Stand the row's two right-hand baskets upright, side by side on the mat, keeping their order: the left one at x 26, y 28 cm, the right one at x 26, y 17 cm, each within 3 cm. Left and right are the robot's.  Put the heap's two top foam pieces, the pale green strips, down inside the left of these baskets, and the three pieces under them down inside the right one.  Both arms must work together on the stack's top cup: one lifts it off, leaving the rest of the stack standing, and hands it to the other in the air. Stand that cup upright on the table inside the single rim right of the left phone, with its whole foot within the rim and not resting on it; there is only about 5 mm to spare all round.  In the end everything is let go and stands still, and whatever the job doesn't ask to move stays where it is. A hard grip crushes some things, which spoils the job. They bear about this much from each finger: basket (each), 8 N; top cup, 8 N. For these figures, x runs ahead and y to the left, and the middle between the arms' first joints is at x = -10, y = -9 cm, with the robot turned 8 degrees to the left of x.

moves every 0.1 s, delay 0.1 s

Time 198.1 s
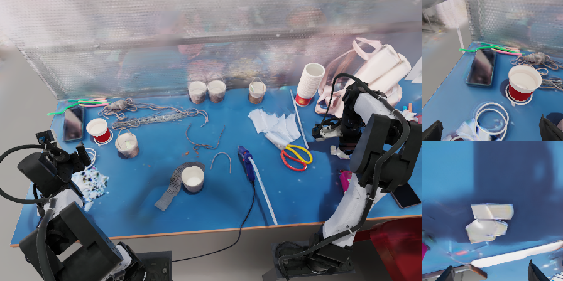C557 R618693370529596499515496599064 L386668354468535588594500535088

R496516495494500504500
R497517494494500504500
R497517494494500504500
R497514495495500503500
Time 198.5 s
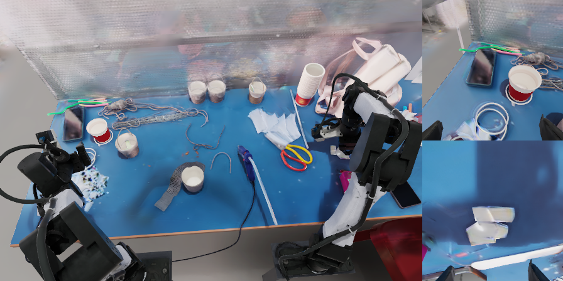C557 R617695370527596497515498599064 L386668354468535588594500535088

R498507497497500502500
R499502499
hold
hold
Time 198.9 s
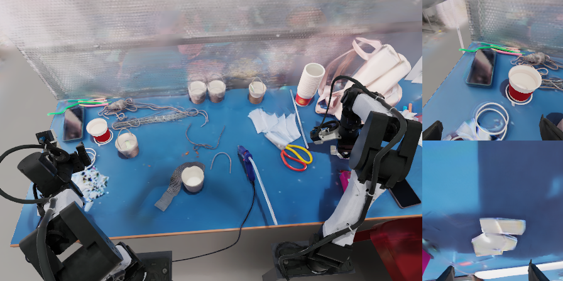C557 R617697369525597494515502599064 L386668354468535588594500535088

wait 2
R498506501500498500500
R496511503500497500500
R495515501
R495519499
R495518496
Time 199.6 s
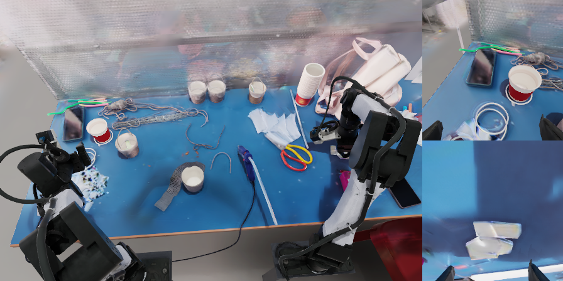C557 R617699370526597495514501599064 L386668354468535588594500535088

R495517495
R495512495
R495509495
R496507496
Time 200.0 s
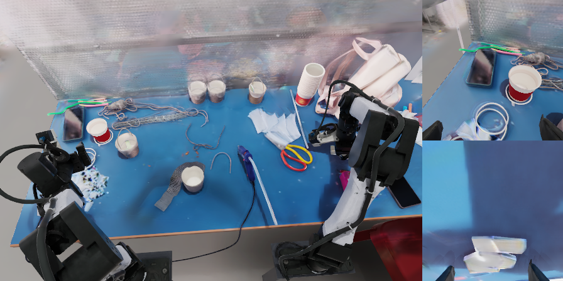C557 R617702370525597495514502599064 L386668354468535588594500535088

R496507496
R496506497
R495506496
R496505497499499500495
R497503499500499500495
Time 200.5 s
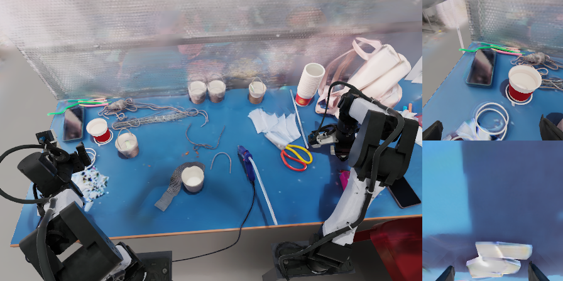C557 R617703369525597494513503599064 L386668354468535588594500535088

R498501499500499500494
R497501498499499500494
R497501497499500500494
R497501497499500500494
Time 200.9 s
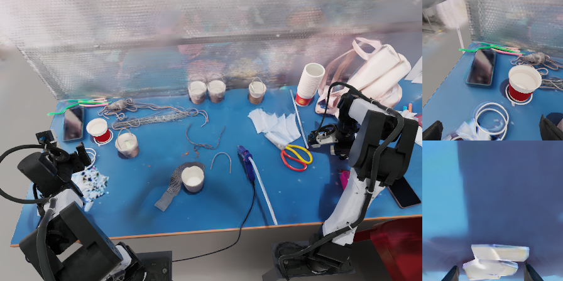C557 R617704370525597495513501599055 L386668354468535588594500535088

R498501497499500500494
R498501497499500500494
R498501497499500500494
R499500497499500501494
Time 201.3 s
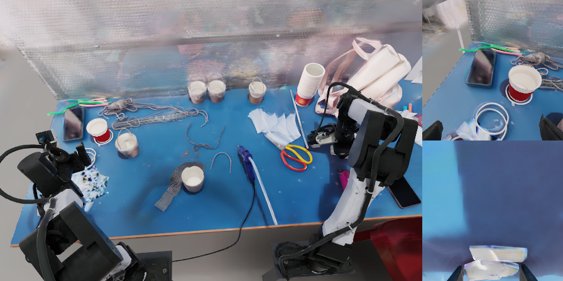C557 R617704370526596496513501599048 L386668354468535588594500535088

R499501498499500501495
R499501498499500501495
R499500498499500501495
R499501498499500501507
hold
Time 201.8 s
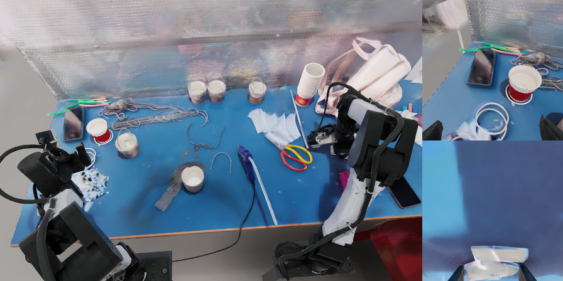C557 R616704370526596496513501599047 L386668354468535588594500535088

hold
hold
R501496500
R503492501
R505484506
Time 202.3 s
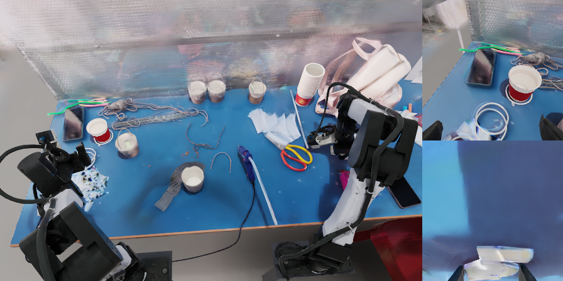C557 R616703368525597493513503599047 L386668354468535588594500535088

R508476513503501499500
R512473520506501497500
R514474523508501496500
R512481519507501496500
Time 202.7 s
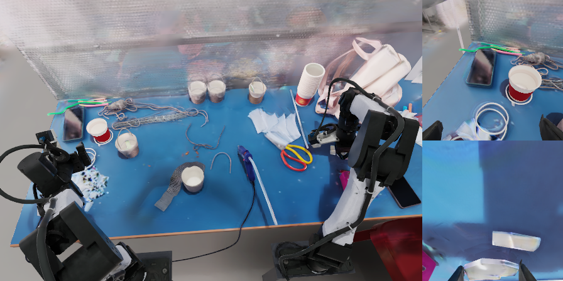C557 R615699367523597489512508599047 L386668354468535588594500535088

R511486517506501496500
R511488516506501496500
R511489515506501497500
R511490515506501497500
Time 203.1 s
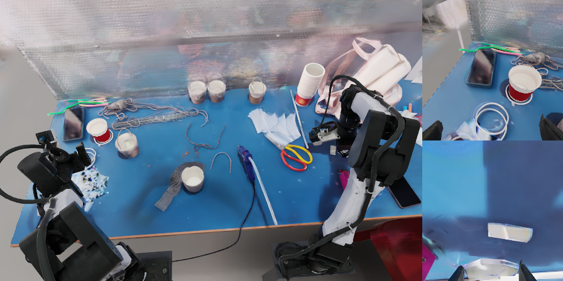C557 R615698368523597490512508599047 L386668354468535588594500535088

R511490515506501496500
R508492512505501497500
R506495506503501498500
R504497504
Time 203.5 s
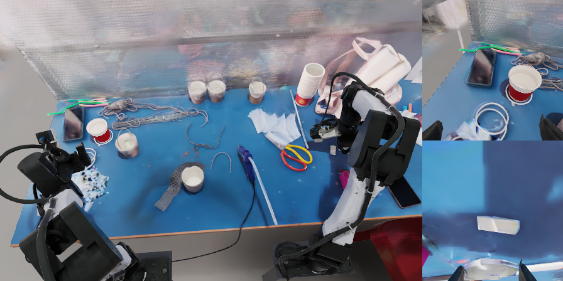C557 R616696370524597493512505599047 L386668354468535588594500535088

R503498503
R503499502
R502499501
hold
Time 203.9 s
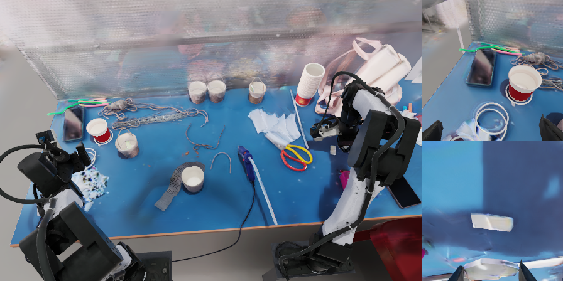C557 R616695372524597494512503599047 L386668354468535588594500535088

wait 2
R492491505500508502500
R481483510501515505500
R474479516503521507500
R467482519505524509500
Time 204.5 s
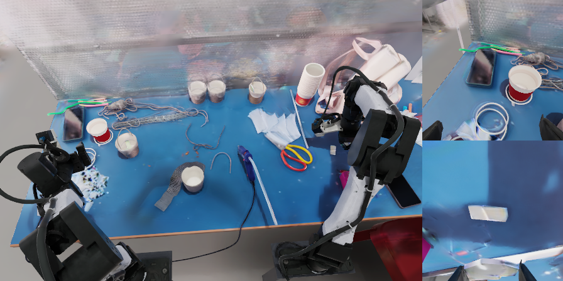C557 R616691373523597492521503598047 L386668354468535588594500535088

R461486521506524511500
R459488520507525513500
R459489520508525514500
R459489519508525514500
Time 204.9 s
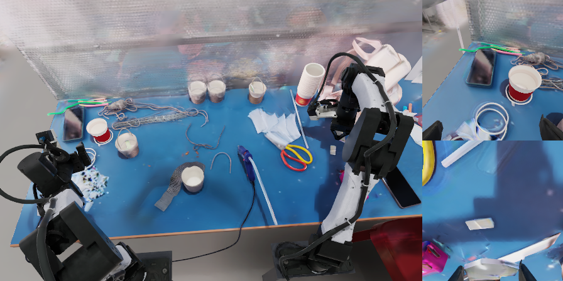C557 R608685379513599494544500590047 L386668354468535588594500535088

R457490519508525515500
R456491519508525515500
R456492518509524515500
R456491518509524515500
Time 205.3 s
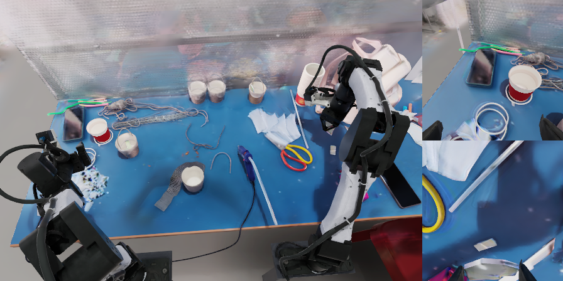C557 R599681385501600502565498576047 L386668354468535588594500535088

R456489518511524514500
R456487515511523514500
R456483512512523513500
R456477512514523512500
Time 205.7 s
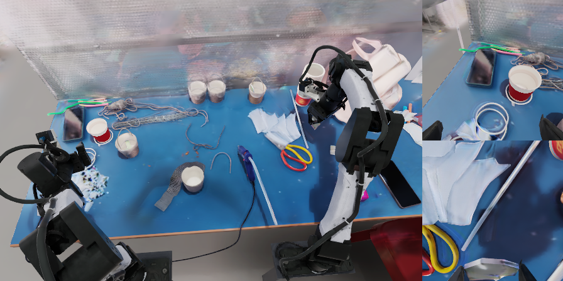C557 R590682393493599514581498559047 L386668354468535588594500535088

R457476511515523511500
R457478509514522511500
R459481508513522510500
R461483507513522510500
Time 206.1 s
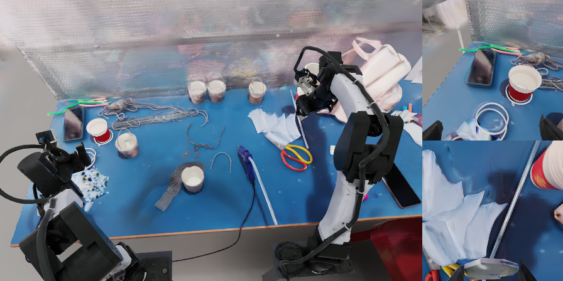C557 R580678400491594533592495538047 L386668354468535588594500535088

R463484507514523508500
R466484507514523506500
R469484507514524504500
R471485507515524503500
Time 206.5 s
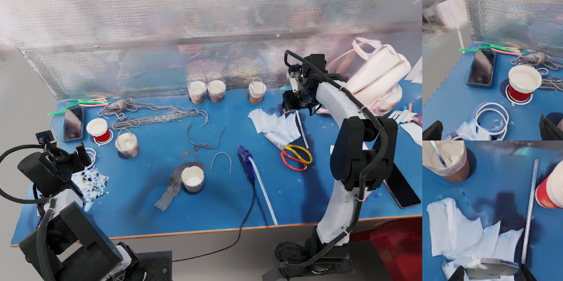C557 R568676406493586550598498518047 L386668354468535588594500535088

R473486506515524502500
R475486506516525500500
R477485506516525499500
R479485507517525498500
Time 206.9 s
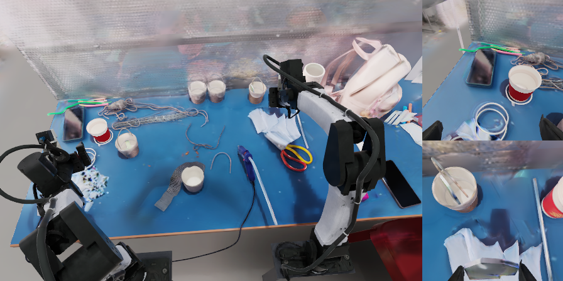C557 R558674411504576565600498497047 L386668354468535588594500535088

R481488507517525496500
R482496507515525495500
R482504507514526493500
R482503510515526493500
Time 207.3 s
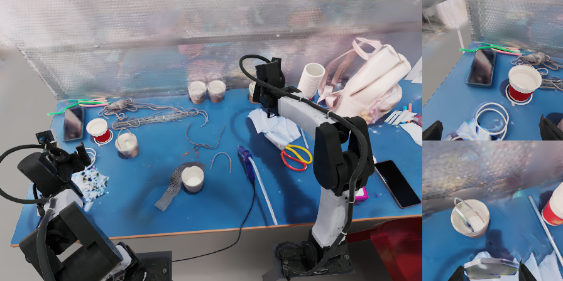C557 R550670415520562575597497476047 L386668354468535588594500535088

R482494512517525492500
R483488512518524491500
R490488507515519493500
R491490504513517493500
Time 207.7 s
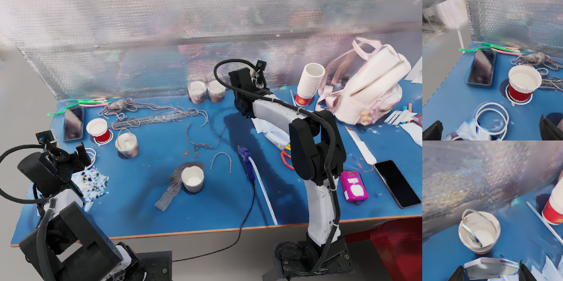C557 R542672420540549577590495456047 L386668354468535588594500535088

R492490503511515493500
R489491503510514494500
R488495500508511494500
R491496498507509495500
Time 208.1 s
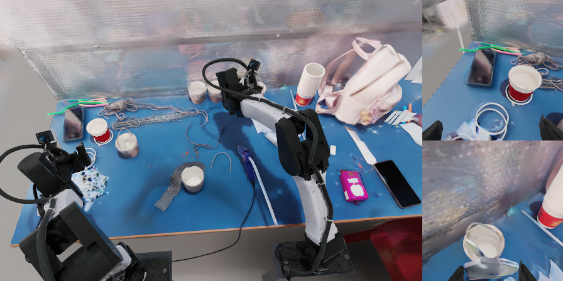C557 R540670424553539575583495444047 L386668354468535588594500535088

R492496497506508495500
R491495498506507495500
R488496499506507495500
R487498498505507495500
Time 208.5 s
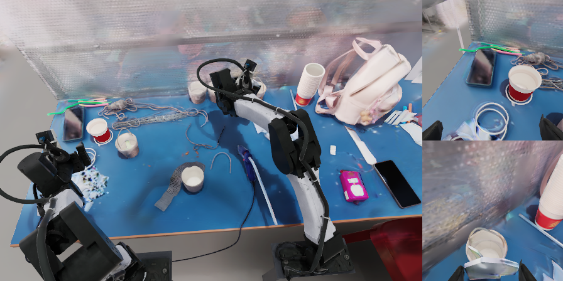C557 R539669425559533574579496438047 L386668354468535588594500535088

R489499497504505496500
R492498495503504497500
R494497495502502498500
R494496495502502498500
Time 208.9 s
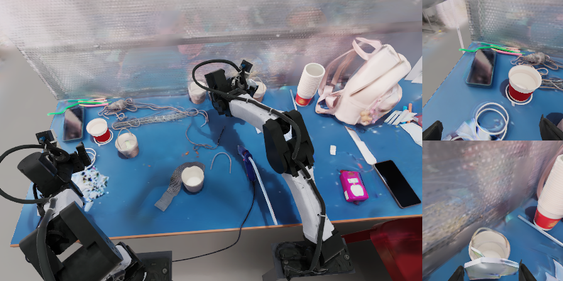C557 R537670426563529572576496435047 L386668354468535588594500535088

R493498495
R493498495
R493500496
R496501497
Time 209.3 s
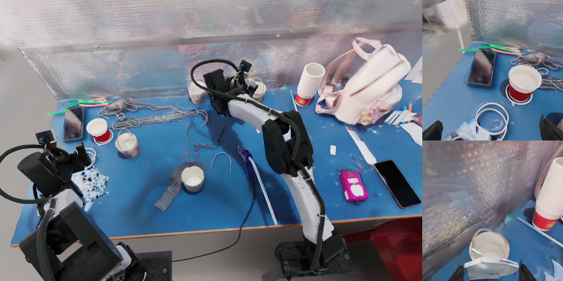C557 R536669425564527572575496434047 L386668354468535588594500535088

hold
hold
hold
hold
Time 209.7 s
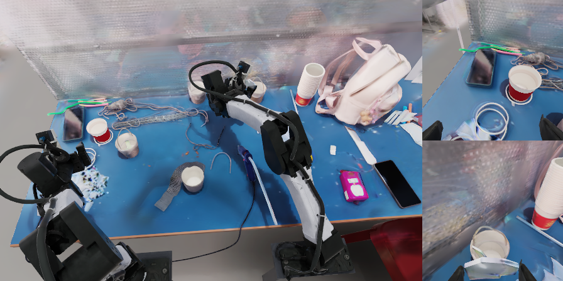C557 R536669424565527571575496434047 L386668354468535588594500535088

hold
R508502507498500502500
R515504514495500505500
R519505519494500507500
R522507523495500510500
R523508524495500510500
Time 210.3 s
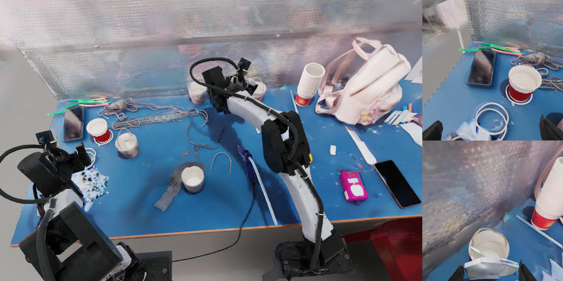C557 R538669427565532569575492434047 L386668354468535588594500535088

R520510523495499510500
R512514517497498509500
R506517511498498507500
R503520506498499505500
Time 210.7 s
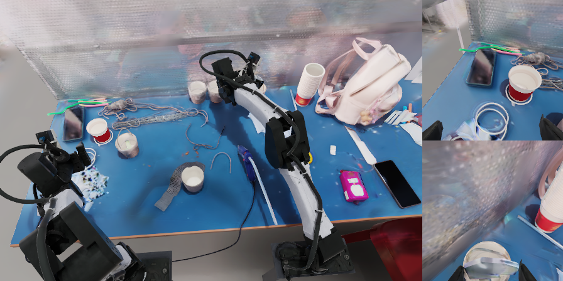C557 R543672432563539567574494433047 L386668354468535588594500535088

R503520505499499504500
R504515505499499503500
R505514503499499503500
R506517502498500502500
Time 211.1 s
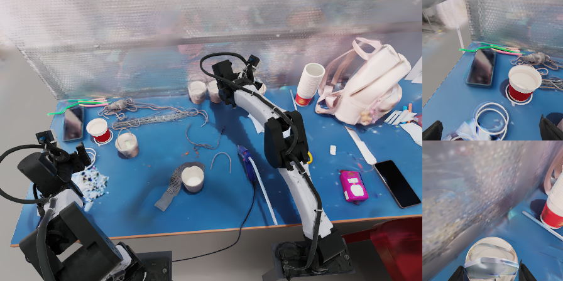C557 R542675433562541567575496434047 L386668354468535588594500535088

R506519501497500502500
R506517502498500502500
R507517502
R507518502498500502500
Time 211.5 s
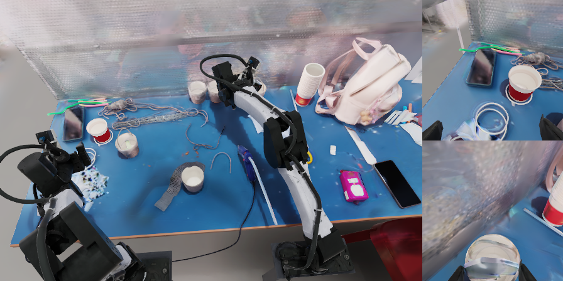C557 R542677433561541567575496434047 L386668354468535588594500535088

R507520501497500501500
R507518501497500501500
R507516501497499501500
R507514501497499501500
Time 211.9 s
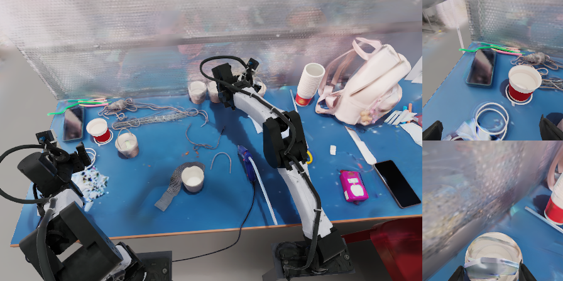C557 R542679434561541568575497434047 L386668354468535588594500535088

R508514500496499501500
R508514499496499501500
R508514499496500501500
R508513498495499500500
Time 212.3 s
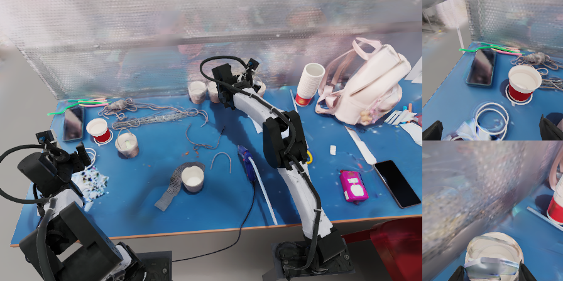C557 R542679434561540568575499434047 L386668354468535588594500535088

R508512499495499500500
R507512499495499500500
R505511500496499500500
R505511500496499500500
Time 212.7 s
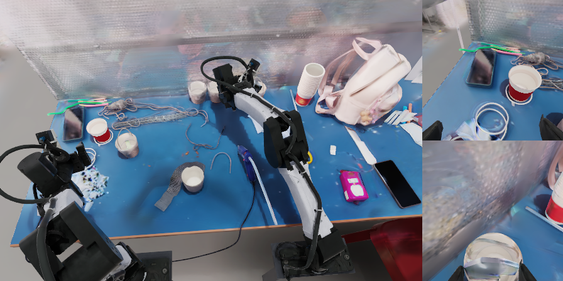C557 R543680434561542568575498434047 L386668354468535588594500535088

R501505501
R495493502
R493492502
R494492502
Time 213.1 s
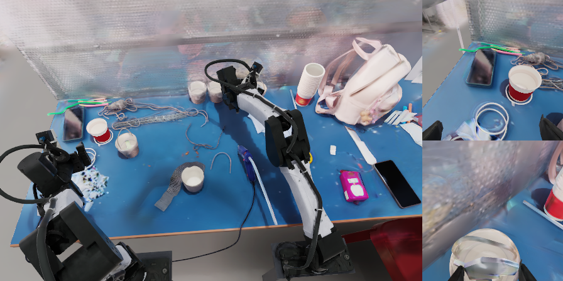C557 R546684433561545566575495434047 L386668354468535588594500535088

R496492502
R497493502
R498494501
R498496500
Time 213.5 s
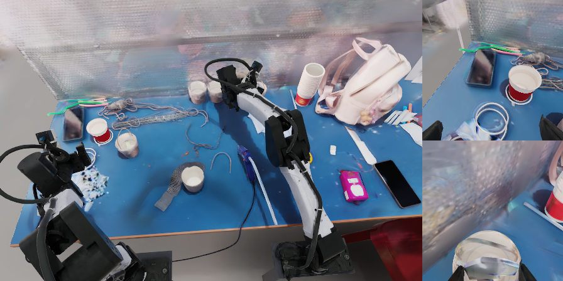C557 R545683434560545566575495434047 L386668354468535588594500535088

R498497500
R498497500
R499498500
hold
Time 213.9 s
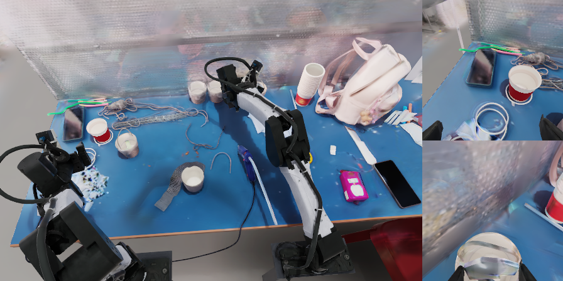C557 R545682434560544566575496434047 L386668354468535588594500535088

hold
hold
hold
hold
hold
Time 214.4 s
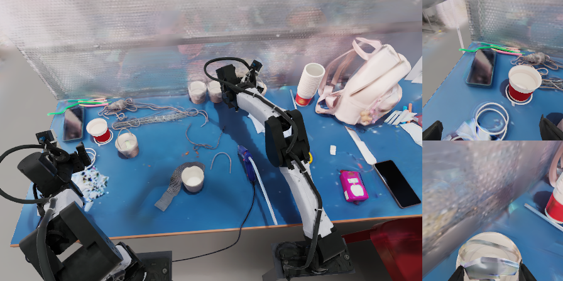C557 R545682434561544566575496434047 L386668354468535588594500535088

hold
R500501499500501500514
R500501499500501500509
hold
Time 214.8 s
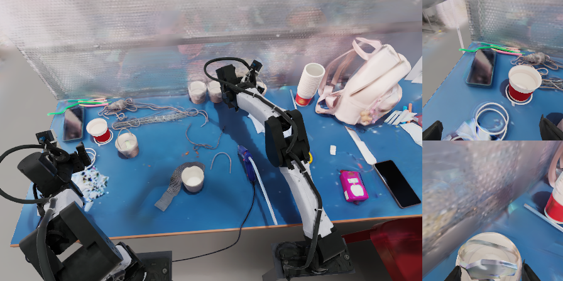C557 R545682434561544566575496434055 L386668354468535588594500535088

hold
R500497501
R500497501
hold
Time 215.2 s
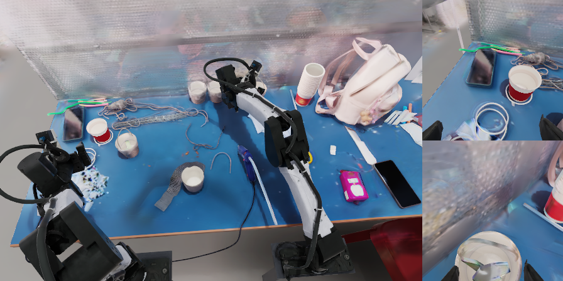C557 R545682434561544566575496434057 L386668354468535588594500535088

hold
hold
R494494495
R488487491500499500500
R482481486
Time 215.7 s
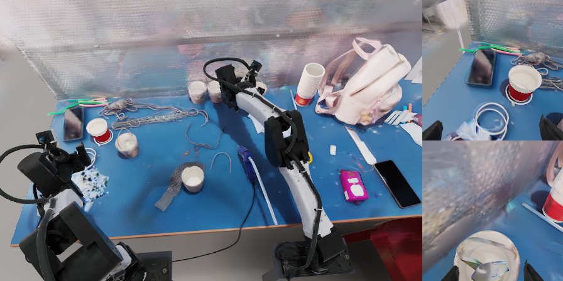C557 R545682433562544565574494434057 L386668354468535588594500535088

R479475482
R483468475502499503500
R488461471502499505500
R508459471499499510500
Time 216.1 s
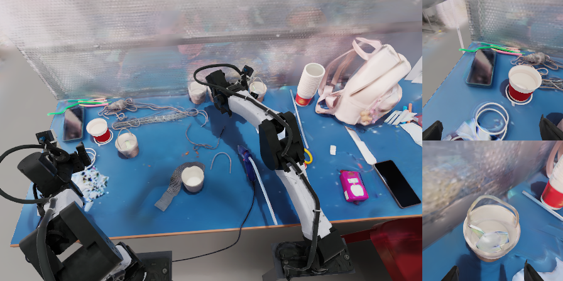C557 R538683426561547564576489436057 L386668354468535588594500535088

R524463475497498514500
R535474477493497517495
R541484479489496517495
R543490479488495517494
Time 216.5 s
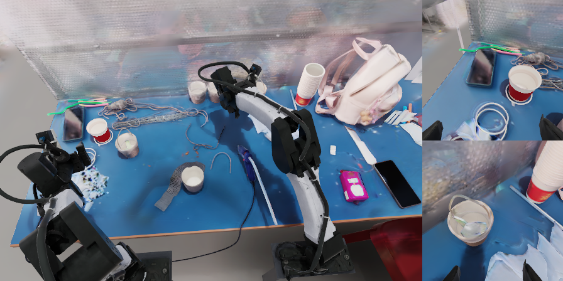C557 R543676417555556562578492438053 L386668354468535588594500535088

R539494477486493516494
R534494476486491516494
R531494476486490516494
R532495475487490515494
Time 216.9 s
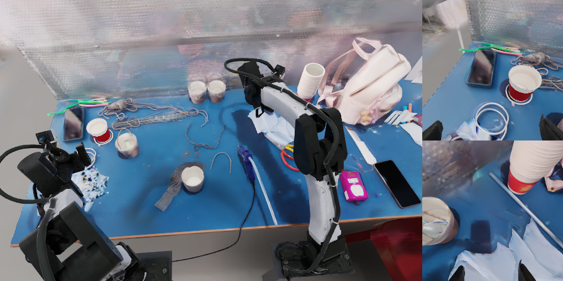C557 R557677411546572553580493440045 L386668354468535588594500535088

R531496474487490515494
R531497474487490514495
R530497474487489514500
R530498474488489513500
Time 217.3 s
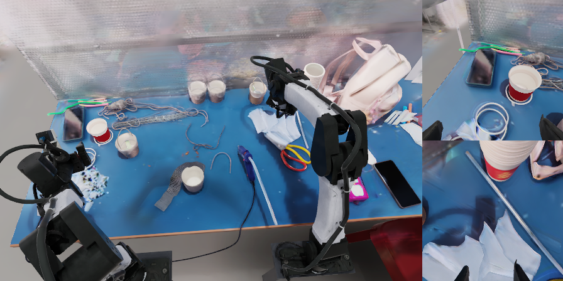C557 R569679404535584541583493445038 L386668354468535588594500535088

R529498474489489513500
R529498474490489513500
R528498474490489513500
R528499474490489512500
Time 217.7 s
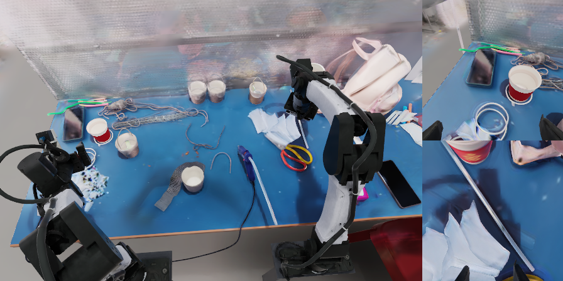C557 R581683397524593528586493450037 L386668354468535588594500535088

R527499476491489512500
R527500478492489511500
R528502480493489511500
R528505482493489510500
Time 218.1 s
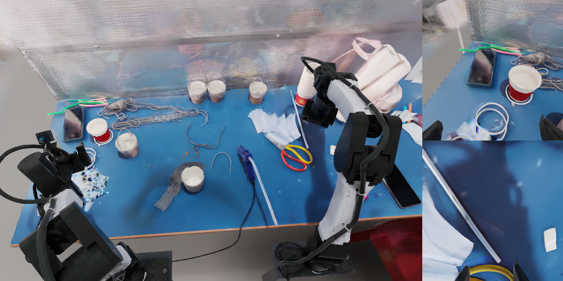C557 R593685388514598515589494456037 L386668354468535588594500535088

R528510483493490510500
R526516483493490509500
R523516485494490509500
R517511489496491507500
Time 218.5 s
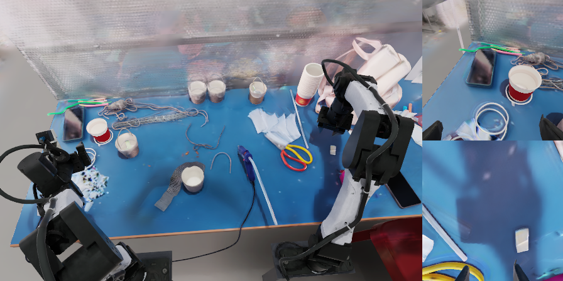C557 R603690382508600505592495462037 L386668354468535588594500535088

R513509492498492507500
R511508493499494506500
R510508493499495506500
R509507494499496505500
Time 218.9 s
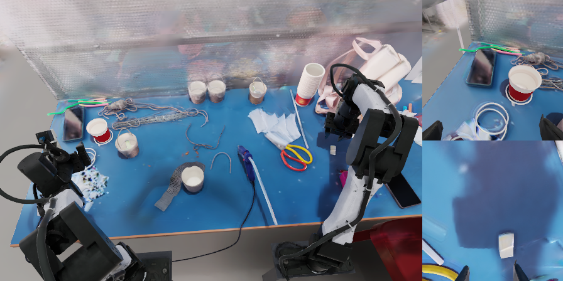C557 R608694379505600500594495467037 L386668354468535588594500535088

R506506495500496505500
R504503497501497505500
R504503497501497505500
R504504496501498505500
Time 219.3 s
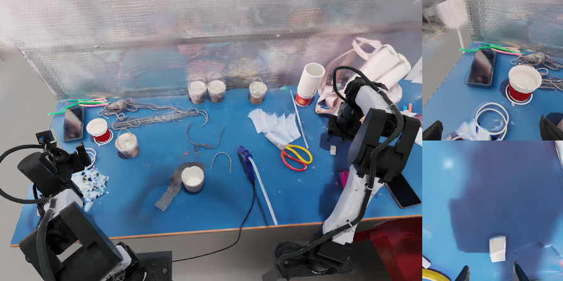C557 R611696377504600498595495470037 L386668354468535588594500535088

R505506496500498505500
R505506495500498505500
R503505497501498505500
R501501498502499505500
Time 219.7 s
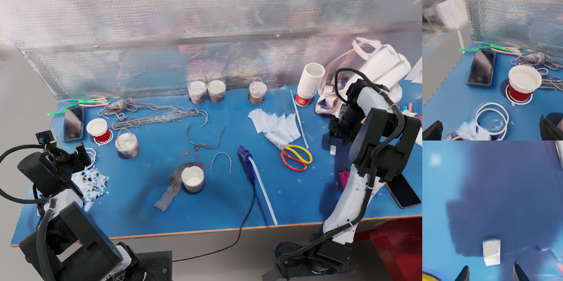C557 R612697376503600496596496471037 L386668354468535588594500535088

R500500499502499504500
R500500499502499504500
R500500499502500504500
R500501499507499503500
